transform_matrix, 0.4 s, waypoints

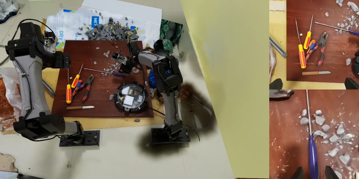R 417 23 73, 19 59 -78, 94 -33 -2, 34. L 275 292 321, 48 0 -88, 1 -100 1, 92. Camera -190 -28 888, 49 -3 -87, -4 -100 2
right matrix: 0.271 0.943 0.193 0.417 0.735 -0.333 0.591 0.023 0.622 -0.018 -0.783 0.073; gripper: 0.034
left matrix: 0.877 0.012 0.480 0.275 0.015 -1.000 -0.002 0.292 0.480 0.009 -0.877 0.321; gripper: 0.092

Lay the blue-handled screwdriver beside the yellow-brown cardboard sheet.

right matrix: 0.195 0.968 0.155 0.424 0.729 -0.249 0.638 0.046 0.656 -0.011 -0.755 0.066; gripper: 0.033
